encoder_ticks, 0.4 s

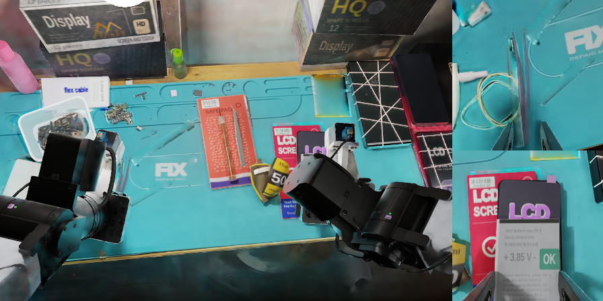R joints 50 93 48 -29 25 54, 252 -114 41, 48 -7 -87, -13 -99 1, 64. L joints -17 75 37 -34 0 0, 246 236 44, 29 -9 -95, -29 -96 0, 29. Camera 107 92 653, 34 -8 -94, -9 -99 5
2622,3102,2593,1714,2332,2668,64,1851,2903,2469,1660,2048,2045,29

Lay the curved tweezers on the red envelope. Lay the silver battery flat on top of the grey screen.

2622,3122,2586,1739,2335,2666,77,1861,3010,2536,1538,2049,2045,30
